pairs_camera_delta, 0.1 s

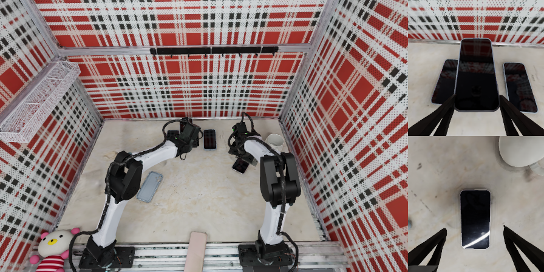R 207 105 980, 21 36 91, 84 41 -35, 96. L -90 8 1014, -6 -20 98, 100 -6 5, 74. Camera 881, 0 -64 -77

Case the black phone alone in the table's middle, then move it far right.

R: position x=+3 y=-12 z=-9 rotation rx=+2.9 ry=+1.2 rz=-0.4 grip=+1 | L: position x=+25 y=+2 z=+23 rotation rx=+2.9 ry=+4.8 rz=-0.7 grip=-11
